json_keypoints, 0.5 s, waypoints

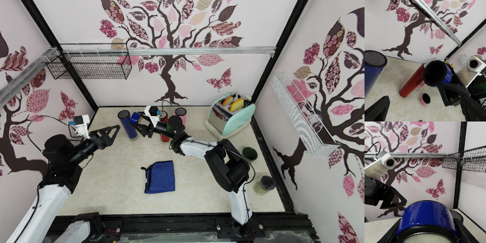R 379 137 293, 26 94 22, 97 -26 -1, 63. L 323 226 303, 82 -57 -8, -41 -68 61, 90. Camera -58 -56 798, 64 -1 -77, -2 -100 0
{"right": {"points": [348.7, 23.8, 266.2, 339.6, 147.5, 293.4, 419.4, 125.9, 292.9]}, "left": {"points": [224.1, 293.8, 312.3, 300.0, 188.5, 336.1, 345.1, 263.2, 269.5]}}

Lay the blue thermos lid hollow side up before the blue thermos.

{"right": {"points": [346.3, 24.8, 262.8, 360.1, 142.5, 291.1, 400.2, 130.5, 290.5]}, "left": {"points": [264.0, 286.3, 328.4, 336.4, 181.5, 363.4, 342.3, 208.3, 256.0]}}
